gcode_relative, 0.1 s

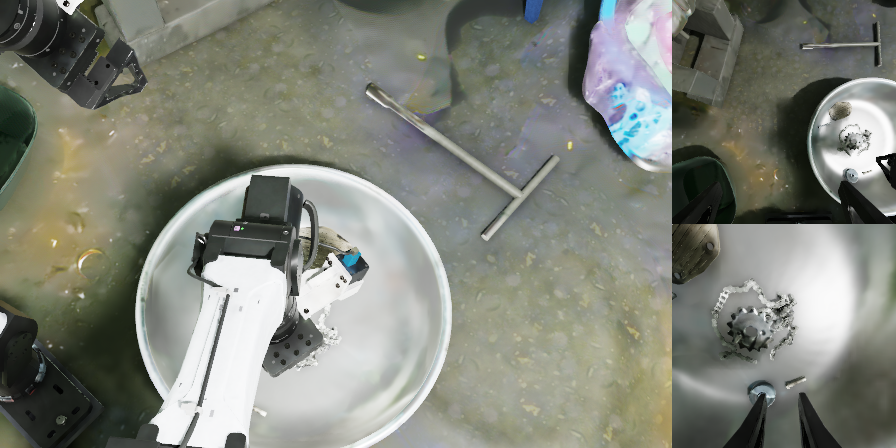R 221 -36 95, 3 -1 -100, -22 -97 1, 29. L 275 230 326, 49 0 -87, -3 -100 -2, 95. Camera 69 -255 911, 33 30 -89, 66 -75 0

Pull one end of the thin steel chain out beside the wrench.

T1 G91 G1 X0.1 Y2.4 Z-4.4 A0.3 B0.2 C-0.2 S28.4
